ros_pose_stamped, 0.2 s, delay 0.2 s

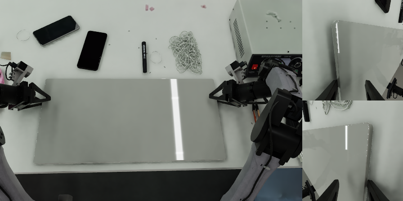R 413 -293 27, 19 66 -73, 2 -74 -67, 44. L 405 293 28, 17 -70 -69, -3 -71 71, 45. Camera -2 2 856, 44 -7 -90, -3 -100 6
right_pose: {position: {x: 0.4134, y: -0.2931, z: 0.0273}, orientation: {x: -0.929, y: 0.024, z: -0.094, w: 0.358}}
right_gripper: {position: 0.0443}
left_pose: {position: {x: 0.4053, y: 0.2929, z: 0.0279}, orientation: {x: 0.920, y: 0.021, z: 0.085, w: 0.381}}
left_gripper: {position: 0.0448}

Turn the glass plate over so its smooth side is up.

right_pose: {position: {x: 0.4131, y: -0.3070, z: 0.0268}, orientation: {x: -0.931, y: 0.006, z: -0.096, w: 0.353}}
right_gripper: {position: 0.0445}
left_pose: {position: {x: 0.4085, y: 0.3104, z: 0.0253}, orientation: {x: 0.927, y: 0.005, z: 0.091, w: 0.364}}
left_gripper: {position: 0.0447}
